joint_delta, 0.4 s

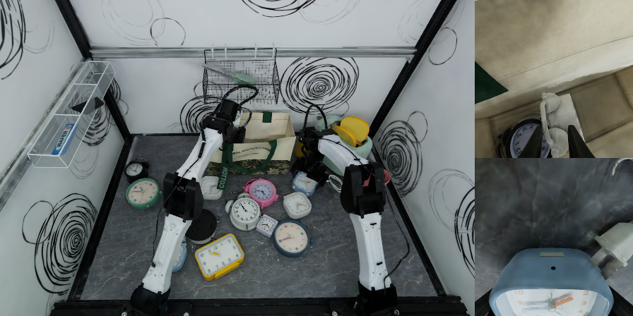R joints 9 141 122 -73 -2 44, 460 -215 27, -4 3 -100, -56 -83 0, 93. L joints -21 151 154 -55 4 -5, 595 63 145, 56 -28 -78, -33 -94 10, 28. Camera -126 74 886, 64 -1 -77, -1 -100 0

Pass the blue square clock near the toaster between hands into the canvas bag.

R503494489498493508501 L500486472525501501501
